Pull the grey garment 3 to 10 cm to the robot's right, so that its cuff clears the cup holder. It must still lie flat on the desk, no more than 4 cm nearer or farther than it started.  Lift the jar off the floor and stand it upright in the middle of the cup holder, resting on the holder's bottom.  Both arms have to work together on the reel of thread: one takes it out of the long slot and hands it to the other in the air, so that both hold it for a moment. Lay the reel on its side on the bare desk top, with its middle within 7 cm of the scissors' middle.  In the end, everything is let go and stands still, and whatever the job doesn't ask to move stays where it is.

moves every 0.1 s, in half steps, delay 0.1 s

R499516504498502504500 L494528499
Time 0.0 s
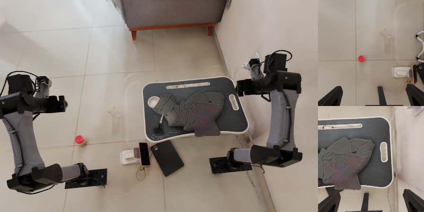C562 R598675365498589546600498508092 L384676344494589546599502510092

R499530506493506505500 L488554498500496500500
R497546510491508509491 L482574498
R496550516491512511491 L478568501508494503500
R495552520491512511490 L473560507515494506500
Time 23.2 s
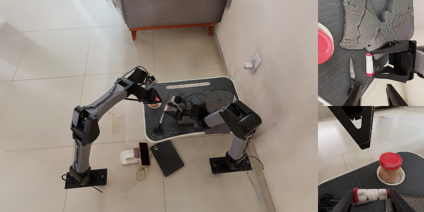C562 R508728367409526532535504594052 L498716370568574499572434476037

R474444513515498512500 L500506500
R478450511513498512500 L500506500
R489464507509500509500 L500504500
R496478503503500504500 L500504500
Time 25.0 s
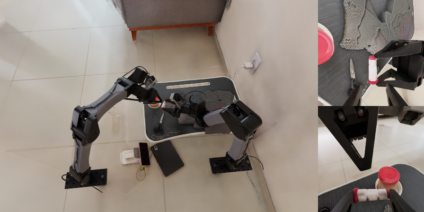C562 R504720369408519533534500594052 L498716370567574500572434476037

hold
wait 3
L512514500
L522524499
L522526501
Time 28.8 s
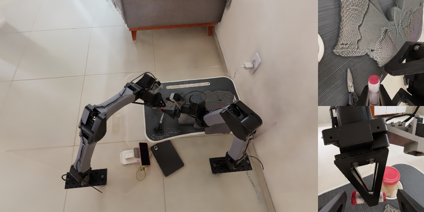C562 R504720369408519533534500594074 L505728369566575497573435478014

R527500491 L505478507507500495500
R551498482 L505478507507500495500
R576494473 L508486497513502506500
R588490475 L514496486520502519500
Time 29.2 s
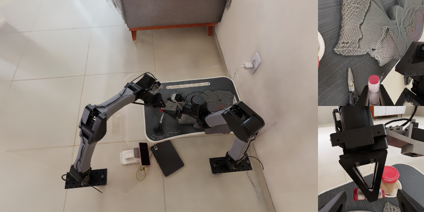C562 R508719367408518534535500594074 L505728369565576497574436479014

R591496479491506489500 L518502472526504530500
R589508481480514479500 L517506462529506538500
R590518487470522470505 L509510463531504542500
R594538494460528463505 L500510472533504544500
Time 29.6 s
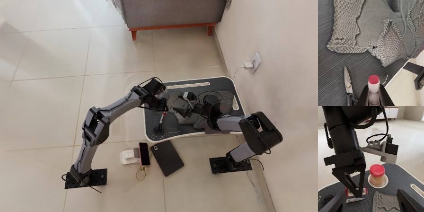C562 R521709367410516541541497591075 L509731364554584503581449471014

R601560501451534457505 L493512477532502546500
R602564507447536455500 L491516479532502546500
R605552511451538455500 L489526476532502550500
R606542507453538456500 L487540474529502554500
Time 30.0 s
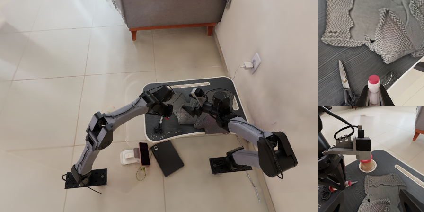C562 R535708369421534552556502583081 L513731357538591515587469462014

R607540502453538458500 L482554480523500553500
R607538498453538458500 L478562483520498551500
R609536496453538460500 L471572492505498543500
R612534494455538460500 L468576500494496533500
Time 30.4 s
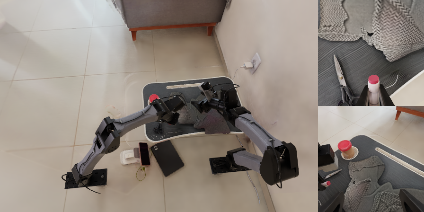C562 R549707373440553560572503569081 L515736352520595524590492457014

R608530492457536460500 L469568504491496525500
R604528489456536462500 L467560502492496519500
R575534483463524471500 L469548504494496515500
R549542480468514480500 L475542507496496512500
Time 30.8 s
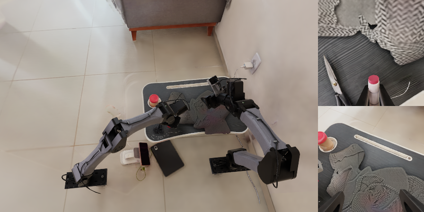C562 R563705376460567562584499554081 L515744351512597521590498456014

R529544476473506487500 L475538507497496510500
R519536480479502491500 L475536505497496510500
R516528486483502492500 L475532507497496510500
R514524488485500494500 L475530507497496510500
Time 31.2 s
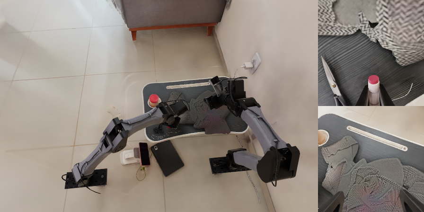C562 R566708374466573559586499551081 L515745351512597521590499456014

R511520491487500494500 L475530507497496510500
R507512493492500497500 L475530507497496510500
R503504494 L477528505497496510515
L480524501499498508515
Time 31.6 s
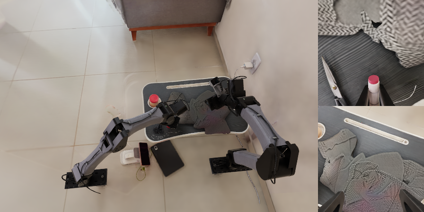C562 R568710373468577555586499551081 L514747352510597520590499457016

L486514498499498506509
L494504497
L498478500
L498458500
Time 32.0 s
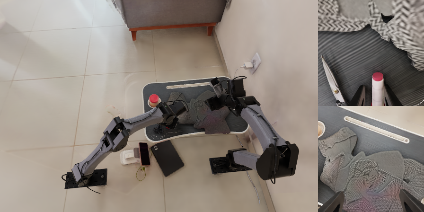C562 R568711373468578554586499551081 L512750352508598519591501458028

L491432495506500499517
L483410488511500495517
L471396478515500492540
L467376474520500486536
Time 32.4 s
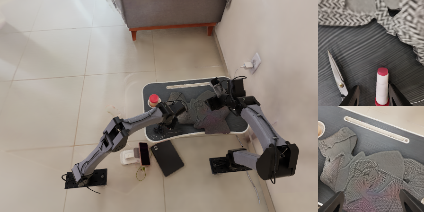C562 R568711373468578554586499551081 L508748350504598519591504458051

L480370483523500481522
L497382490525502477500
L511410493521502480500
L509428489516502484500
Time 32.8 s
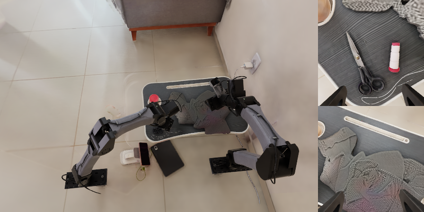C562 R568711373468578554586499551081 L501737347505597524591505460080

L511434489514502486500
L505432489514502486500
L509426491516502484500
L511424491516504482500
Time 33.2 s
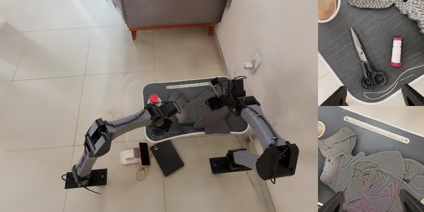C562 R568711373468578554586499551081 L499735346505596526591506460080

L513426492516504482500
L511428491514504484500
L513432492514504486500
L515438494512504485500
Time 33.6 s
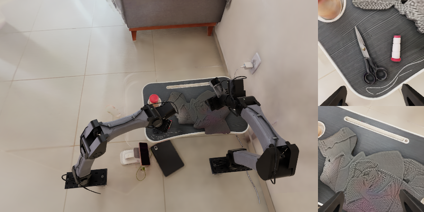C562 R568711373468578554586499551081 L497732345507596528591506460080

L517444494512502485500
L517446496510502485500
L519446496510502485500
L519444496510504485500
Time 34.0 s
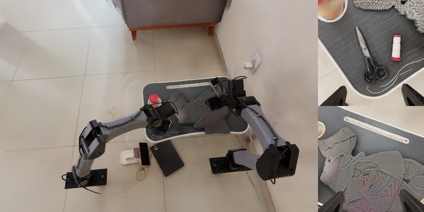C562 R568711373468578554586499551081 L497731345507595529591505460080

L517450496510502487500
L512466500507502491500
L506488501
hold
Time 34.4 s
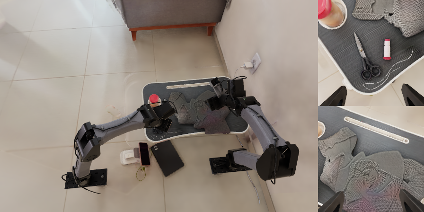C562 R568711373468578554586499551081 L499724344514593533591501458080

L498506502
L498506502
L498506502
L498506502
L498506502
L498506502
L500506500
L500506500
L500506500
L500506500
L500506500
L500506500
L500506500
L500506500
L500506500
L500504500
L500506500
L500506500
L500504500
hold
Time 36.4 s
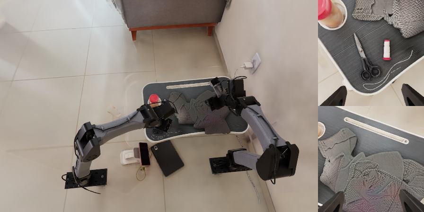C562 R568710373468577555586499551081 L500724344514593534591502458080

hold
hold
hold
hold
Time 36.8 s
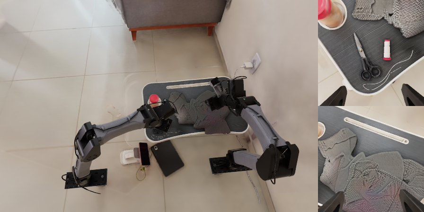C562 R568710373468577555586499551081 L500724344514593533591502458080

hold
hold
hold
hold
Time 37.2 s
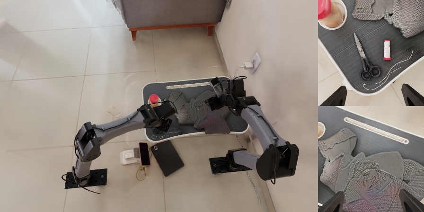C562 R568710373468577555586499551081 L500724344514593533591502458080

done
